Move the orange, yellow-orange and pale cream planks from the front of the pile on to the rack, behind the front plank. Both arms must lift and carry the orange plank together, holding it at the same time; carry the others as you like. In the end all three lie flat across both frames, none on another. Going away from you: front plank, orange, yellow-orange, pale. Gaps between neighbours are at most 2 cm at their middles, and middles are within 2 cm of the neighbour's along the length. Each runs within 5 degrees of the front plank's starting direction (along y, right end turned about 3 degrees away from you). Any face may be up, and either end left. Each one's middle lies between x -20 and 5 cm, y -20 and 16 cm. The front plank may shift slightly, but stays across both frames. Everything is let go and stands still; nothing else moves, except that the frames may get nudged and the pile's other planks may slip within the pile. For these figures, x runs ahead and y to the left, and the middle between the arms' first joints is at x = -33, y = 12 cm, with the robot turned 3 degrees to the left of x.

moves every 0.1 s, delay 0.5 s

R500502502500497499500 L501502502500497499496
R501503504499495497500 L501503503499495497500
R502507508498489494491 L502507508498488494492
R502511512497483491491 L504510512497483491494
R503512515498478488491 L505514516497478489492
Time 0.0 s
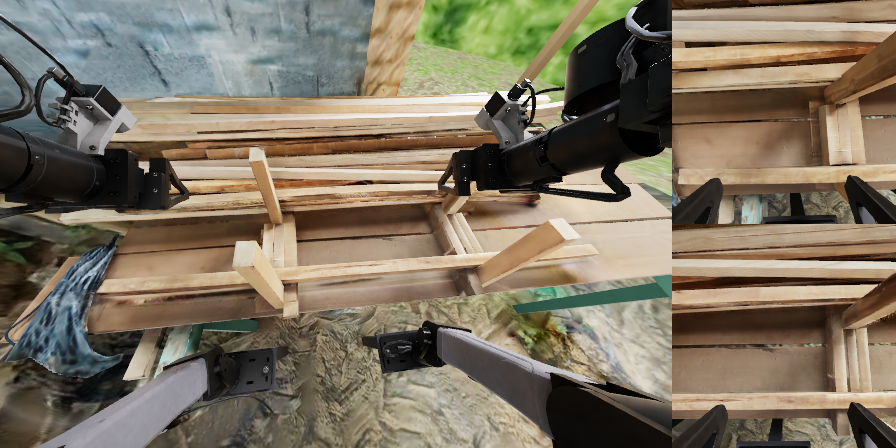C560 R569565312497588548600500508092 L432565300499588547600498507092

R503512517498475487495 L504514517497475488495
R503512518499474486493 L503514517497472487493
R503512518498473485495 L503514518497471487495
R504511518499473485493 L503515518497471487493
R503511518498472485495 L503514518497471487495
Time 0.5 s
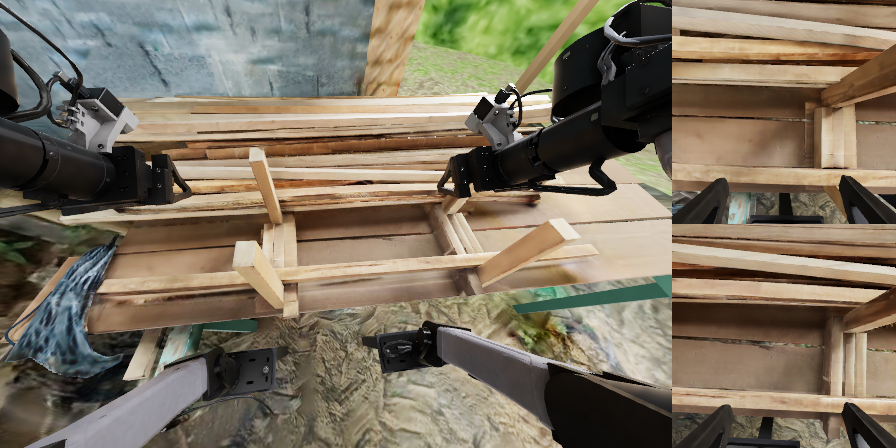C560 R569567314496590544598495518083 L433567302500589545598492516082

R502510519499472485493 L503514518497471487492
R502509519499472485495 L504514518497471487495
R502507520500472485493 L505513518497471487493
R502506520500472485495 L505512518497471487495
R502506520500472485493 L505511519497471487492
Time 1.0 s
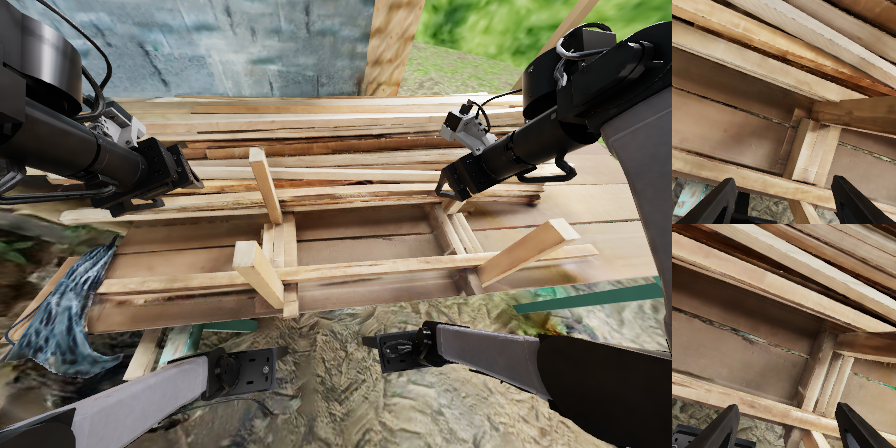C560 R571574321497592539587483547073 L435572308501592540587479546071

R502505520500472485495 L505510519498472487495
R503506520499472485493 L506508520499472486493
R503506521499471485495 L507507521500472486495
R503511523498471486500 L509511523498472488500
R502515524497471488500 L510516525497473489500
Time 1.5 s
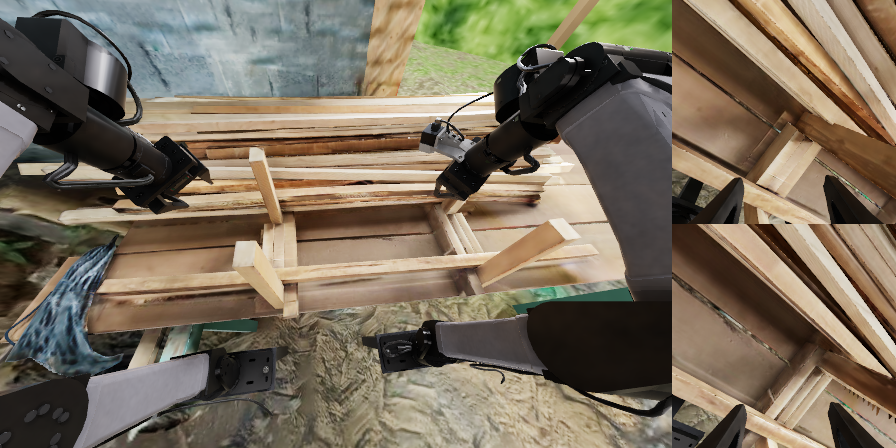C560 R572580327500594533563474573062 L437579313502594534562472573059

R502522528495472492500 L510522528495474492500
R502524529494474495500 L508526527493475495500
R501521525494479498500 L506521524494479497500
R501517519495482499500 L503518520495482500500
R500513515496485500500 L500514516496484501500
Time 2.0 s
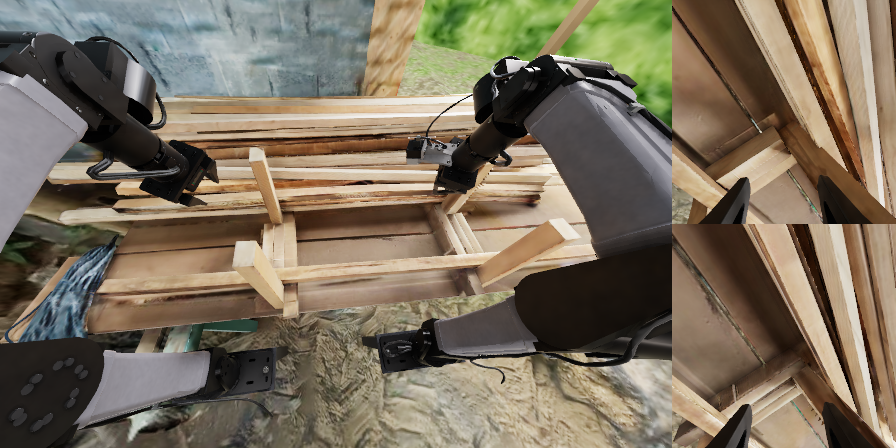C560 R573586334504595529532471590055 L438585319504595530531470590051

R500511513496487501500 L500512514496486502500
R500510511496489502500 L500511512496488502500
R499509509496491503500 L500510510496490502500
R499506506497493503500 L499507507497492502500
R498505504497494503500 L499506506497493502500
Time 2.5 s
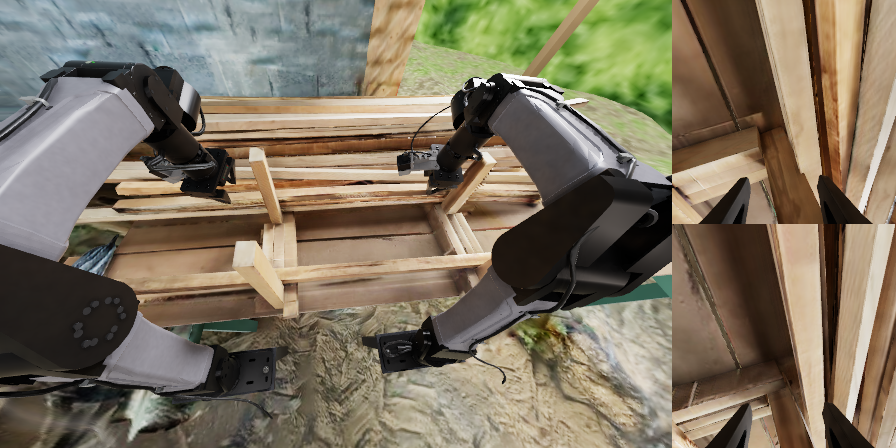C560 R573597343503598521504478598055 L442596327503597522506477597051

R498505503496494503500 L499506505497494502500
R498506503496495503500 L500507506496494502500
R498507502495495503500 L500508506496494502500
R498506498495496503500 L500506504496496502500
R498503497496497503500 L499504501497497502500
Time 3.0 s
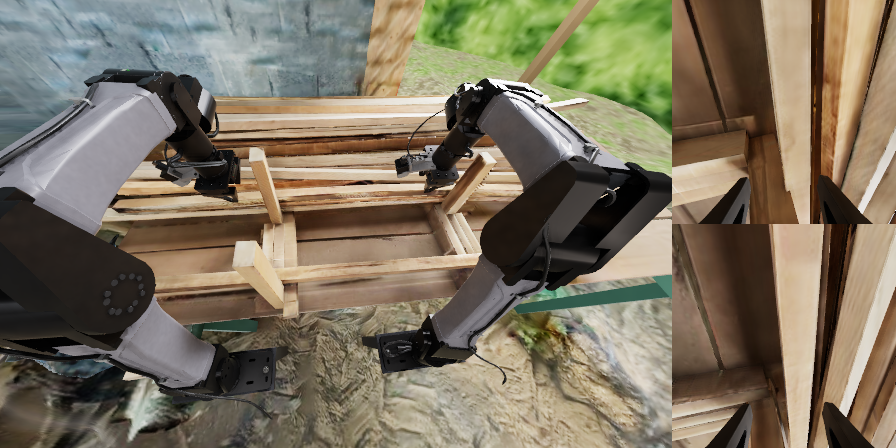C560 R574601348502598519493481598055 L442600331501598519494481598051

R498501495496498503500 L499502500498498502500
R498500494496499504500 L499501499498498502500
R498500494496499504500 L499501499498499502500
R498501494496500504500
R497501494495500503500
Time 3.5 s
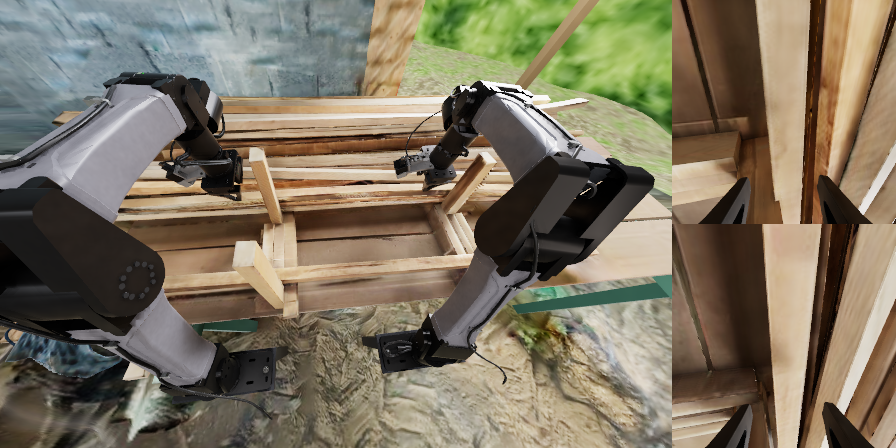C560 R574603351501598518487482598055 L442602334499598517489483598051

R497501494495500503500
R497502493495500503500
R497502492495500503500
R497502491495499503500 L500501498
R497502491495499503500 L500501497
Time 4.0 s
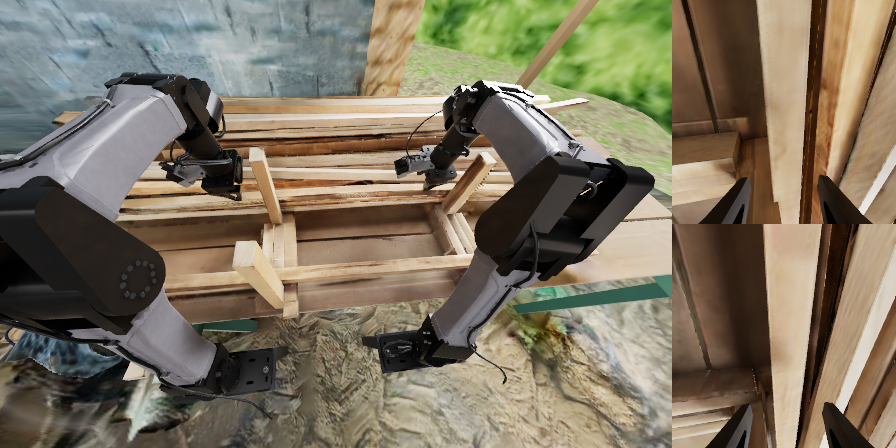C560 R574603351501598519487482597055 L442602334499598517488483598051

R497502491495500503500 L500501496
R497502491495500503500 L500501496
R497502491495500503500 L500501495
R497502491495500503500 L500501495
R497502491495500503500 L500501495
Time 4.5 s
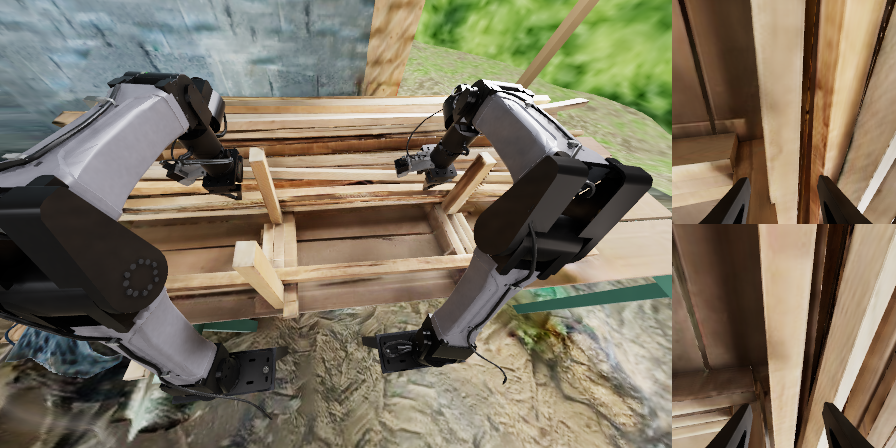C560 R574603352501598519487481597055 L442602334497598518489482598051

R497502493496500503500 L500501495
R498501495497500502500 L500501495
R499501498 L500501496
L500501497
hold
hold
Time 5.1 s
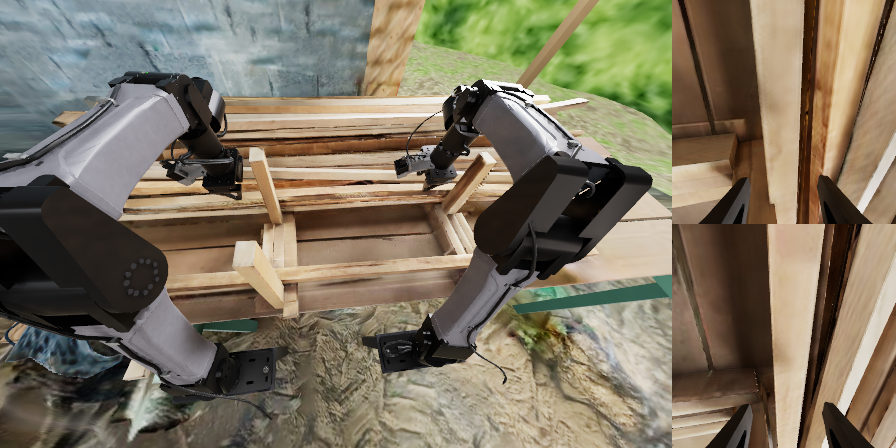C560 R574603350499599516487484598055 L442602334497598518488482598051

hold
R500509505498500500500 L500509503497500499500
R500516509497500499500 L500517507496500499500
R500517509497500498500 L500517507496500499500
R500517505496500498500 L500518503496500499500
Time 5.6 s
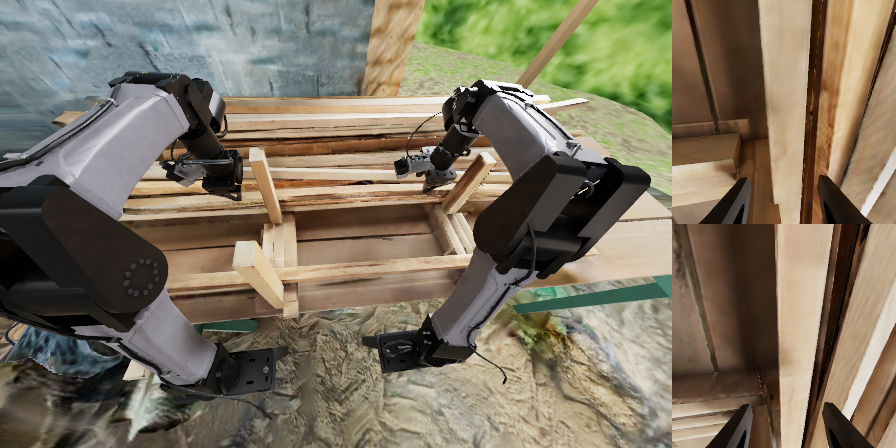C560 R574603350499599515487485598055 L442602333497599516488484598051

R500513503497500498500 L500513502497500499500
R501511503 L500512502497500499500
R501510502498501498500 L500512502
R501510501498501498500 L500511502498500499500
R501511501498500498500 L500509501498500499500
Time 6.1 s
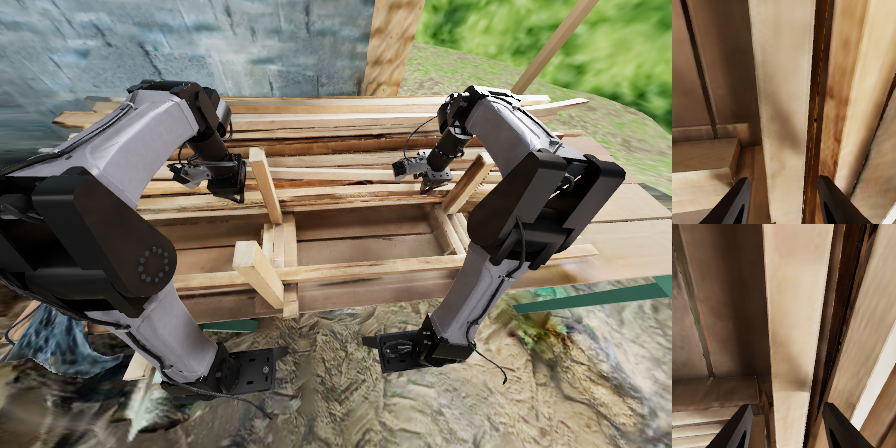C560 R574609352498599510487489599055 L442608335497599511488489599051

R500511500497500498500 L500510501
R500510500497500498500 L500511500497500499500
R500510500497500498500 L500510500
R501507500 L500508500
R501503500 L500505500
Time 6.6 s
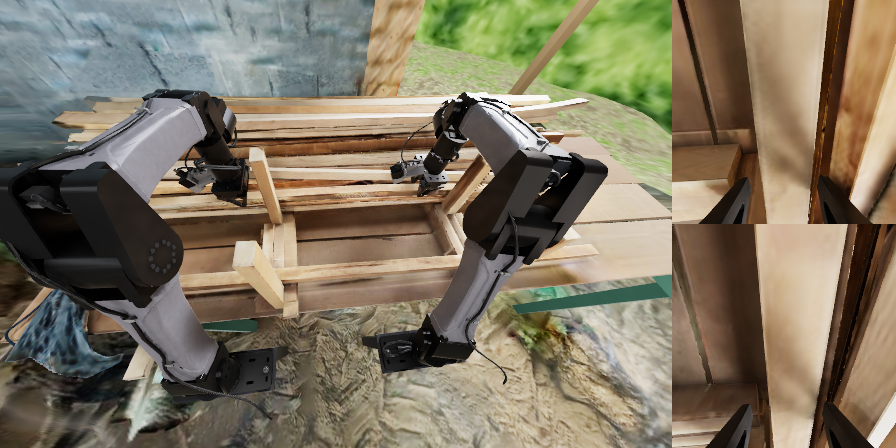C560 R574612352498600508487492599055 L442612335498600507488493599051

L500503500
L500503500
L500503500
L500503500
L500503500
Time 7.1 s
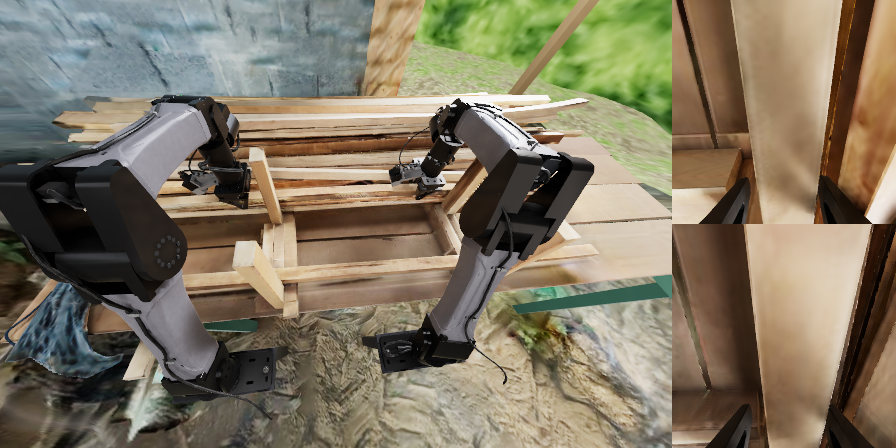C560 R574616352497600504487495599055 L442614335498600504488496599051

L501503500
L501503500
L501503500
L501503500
L501503499
L501503499
L501503499
L501503499
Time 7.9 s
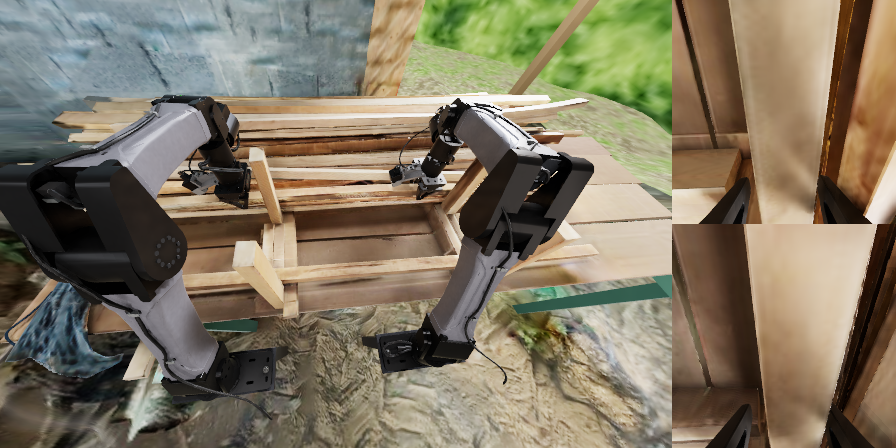C560 R575616352499600504487496599055 L442614335498600504488495599051

L501503499
L501502500
hold
hold
hold
R500500500500500500460 L501500500500500499460
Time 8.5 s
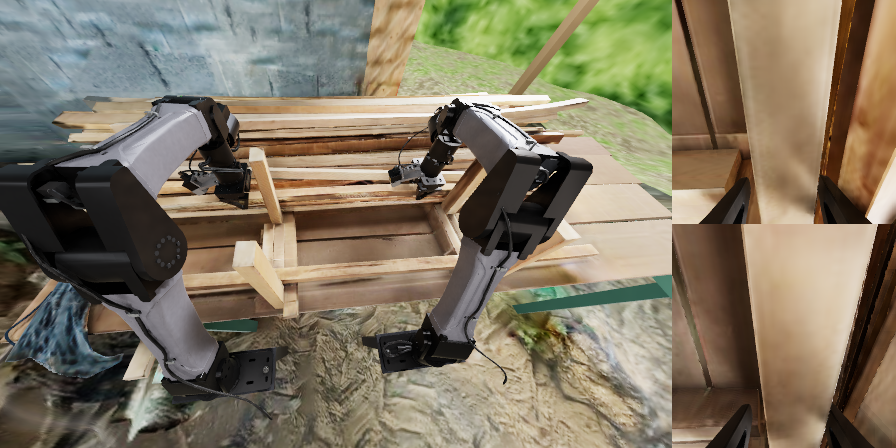C560 R574616352499600504487496599055 L442615335498600504488496599051

R500500500500500500460 L501500500500500499460
R500500499500500500465 L501500498499500499469
R500500497499500500470 L502500497499500499469
R500500497499500500470 L502500497499500499469
R500500497499501500470 L501500497
R500498495 L501499498
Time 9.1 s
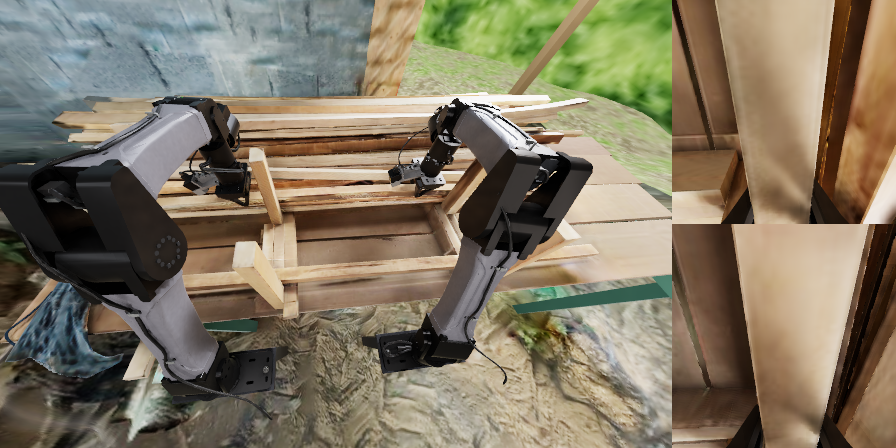C560 R574616352499600505487495599033 L442615335498600505488495599032

R500496493 L501498499498501499490
R500489489499503499490 L501495500498503498490
R501482485498504498490 L501491502498504497490
R501471484500504497490 L502489502499504495490
R500459485502504495490 L502487502501504494490
R499445491505502493490 L503485501504502492490
R500433495508501491490 L505483501507501490490
R501440495507501492490 L506484501507501491490
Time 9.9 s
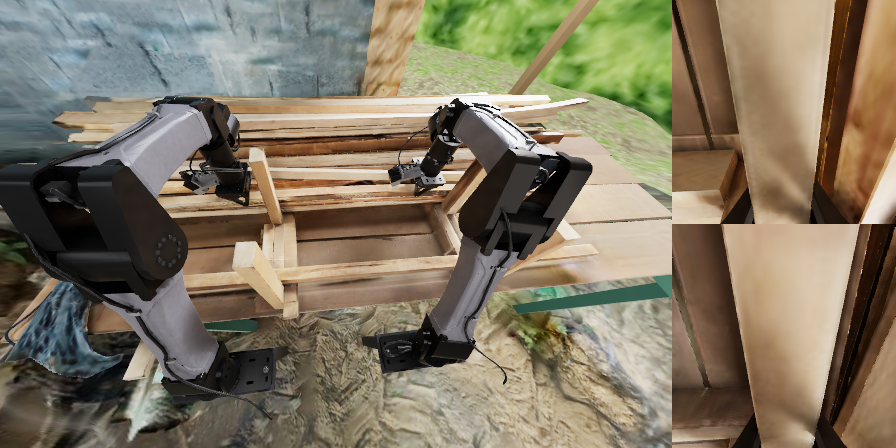C560 R574616352500600505488495599031 L442615336498600504489495599032

R501446504510499494490 L507483501510499493490
R501450513512497496490 L508482501512496494490
R500450520516495498490 L507474502515494497490
R500454524518494501490 L505466503517493500490
R501456520519495505490 L503451505519495503490
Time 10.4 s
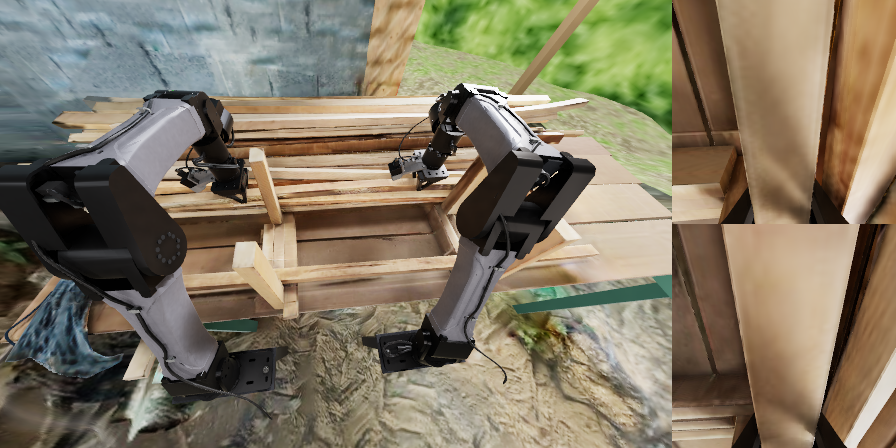C560 R573607353504600507488494599031 L441613337502600507489494599032

R500454519521496508490 L501435508521495507490
R498453515522497510490 L500426510521497508490
R499451511522498511490 L499422511521498509490
R499445508523500510490 L499417513522500509490
R499447504520500508490 L500430510520500506490
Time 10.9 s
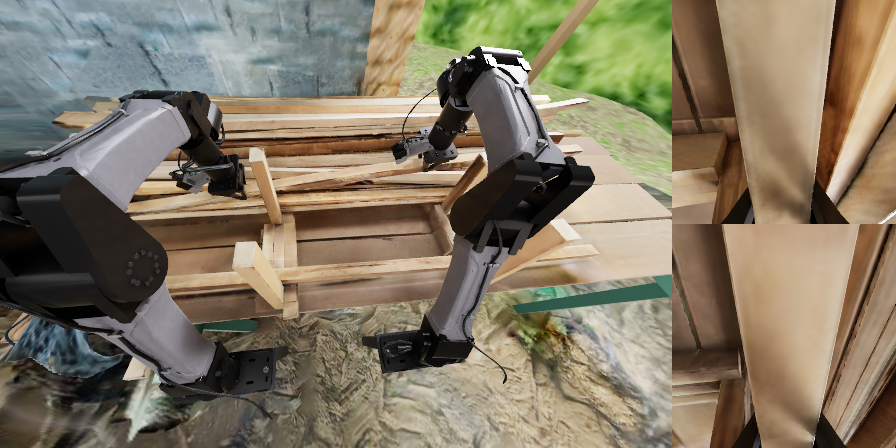C560 R573593359509598519482483597031 L442608337507598519483482597032

R499439501523501508490 L500420511523502507490
R499432499526503509490 L499409514525503508490
R499437500524503508490 L500417514524503507490
R501429496526504508490 L501414512525504506490
R505430491525505506490 L503418510524504505490
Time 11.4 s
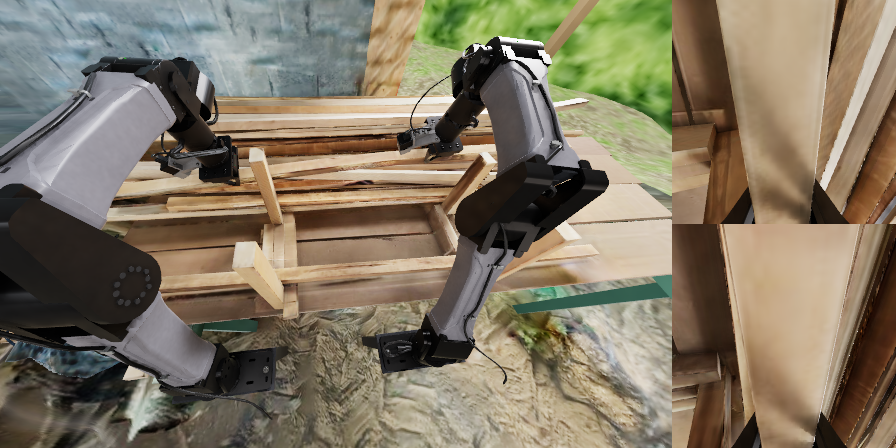C560 R573588363500595530482470594031 L442594339498595530483470594032

R505434479521504506490 L505421496521504504490
R508435471519504504490 L507429485519503503490
R509443467516503502490 L509444479515503501490
R507453460512502502490 L508453467511502500490
R505458455511501502490 L507457459510501500490
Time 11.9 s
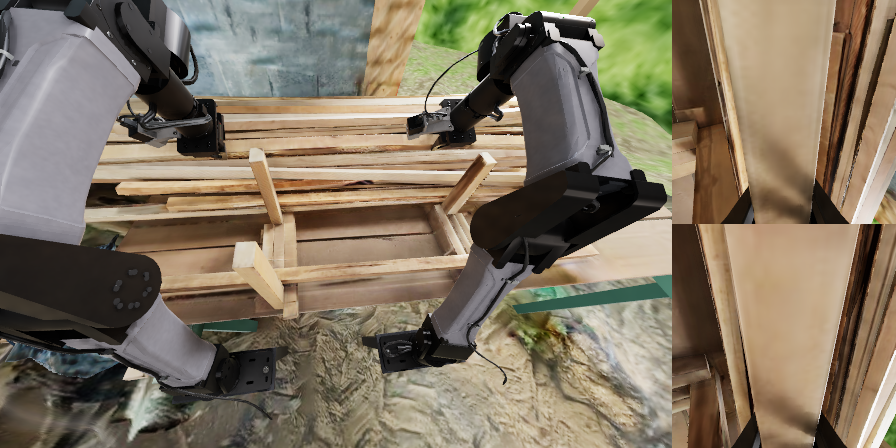C560 R572576361493590544487455589031 L441575341491589544488455589032

R505461452510500501490 L507461453509501500490
R504465463510500501490 L506466463509500500490
R504472465508500501490 L506473465508500500490
R504481464506500501490 L505482466506500499490
R505487458504501501490 L506488461503501499490
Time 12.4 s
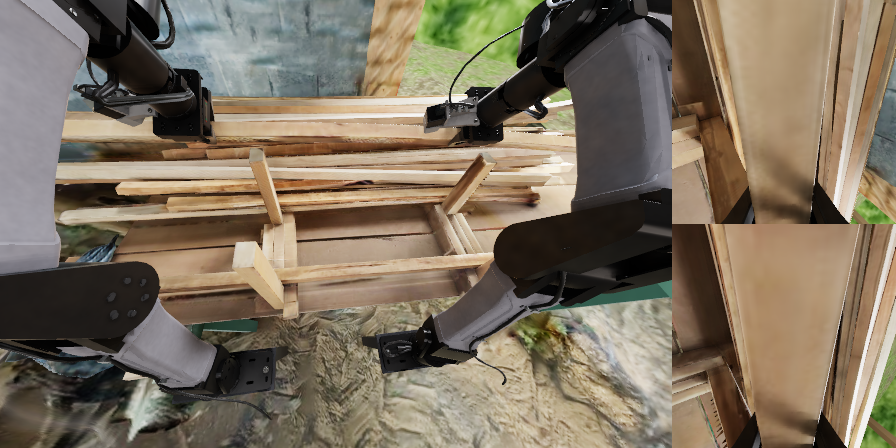C560 R575566350493586550492449586031 L443562336491586550493449586032

R504492457501501500490 L506495462501501499490
R504497460499501499490 L505502464498501498490
R503503466497501499490 L504508469497500498490
R503510469495501499490 L504514473494500498490
R503513471494501498490 L504518475493501498490
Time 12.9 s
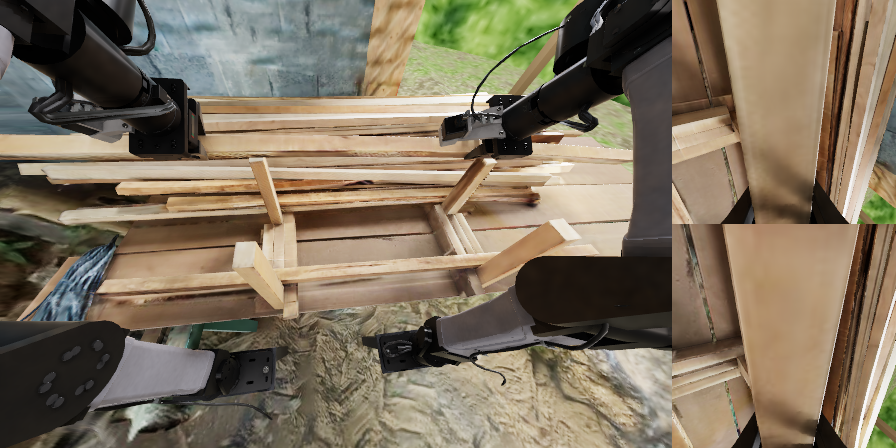C560 R577564335494588546492453588031 L445561321492588546493453588032

R503515470493501498490 L504520475492501497490
R502516472494501498490 L504523474492501497490
R502517473494501498490 L503524475493501497490
R501518475495501498490 L503525477494501497490
R501520481498501498490 L503526484496501498490
